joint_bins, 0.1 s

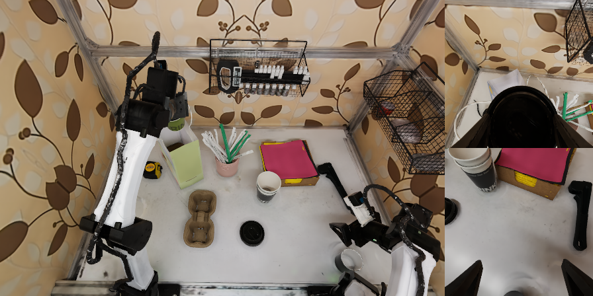R joints -39 49 40 -60 -43 -59, 202 -319 156, 62 36 -69, 49 -87 -1, 90. L joints -18 105 139 -71 -20 -15, 448 230 422, 82 11 -56, 13 -99 0, 68. Camera -90 65 887, 62 1 -78, 1 -100 0

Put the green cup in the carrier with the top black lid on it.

141 122 125 131 133 138 227 128 129 126 128 127 126 180
